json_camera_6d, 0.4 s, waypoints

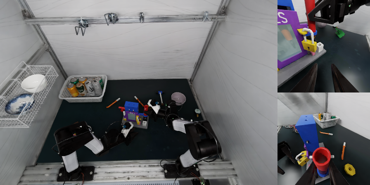R 49 121 874, -87 -15 48, 44 -68 59, 26. L -25 259 859, 80 -21 56, 57 55 -61, 33. Camera 879, -1 -65 -76
{"right": {"position": [0.049, 0.121, 0.874], "rotation": [-0.241, -0.717, -0.655, 0.437, -0.682, 0.586], "gripper": 0.026}, "left": {"position": [-0.025, 0.259, 0.859], "rotation": [0.180, -0.808, -0.561, 0.574, 0.549, -0.607], "gripper": 0.033}}

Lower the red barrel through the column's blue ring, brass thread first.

{"right": {"position": [0.048, 0.127, 0.883], "rotation": [-0.235, -0.705, -0.669, 0.431, -0.693, 0.579], "gripper": 0.000}, "left": {"position": [-0.025, 0.259, 0.859], "rotation": [0.181, -0.808, -0.561, 0.575, 0.549, -0.607], "gripper": 0.033}}
